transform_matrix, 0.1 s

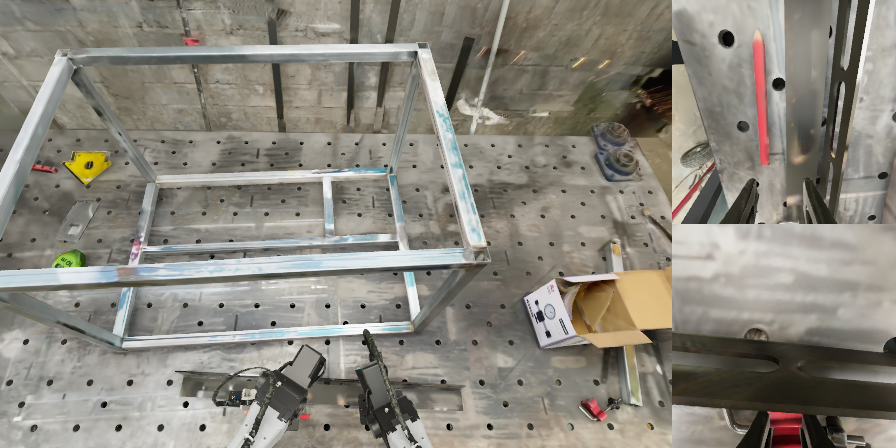R 252 -102 -6, 18 -1 -98, 15 -99 3, 21. L 230 115 70, 1 12 -99, 100 1 1, 33. Camera 191 16 983, 49 1 -87, 6 -100 2
right matrix: 0.972 0.148 0.182 0.252 0.151 -0.988 -0.006 -0.102 0.179 0.033 -0.983 -0.006; gripper: 0.021
left matrix: -0.011 1.000 0.012 0.230 0.993 0.009 0.117 0.115 0.117 0.013 -0.993 0.070; gripper: 0.033

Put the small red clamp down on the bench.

right matrix: 0.973 0.142 0.180 0.238 0.146 -0.989 -0.008 -0.105 0.177 0.034 -0.984 0.011; gripper: 0.006
left matrix: -0.001 1.000 -0.009 0.244 0.999 0.001 0.054 0.093 0.054 -0.009 -0.998 0.091; gripper: 0.034
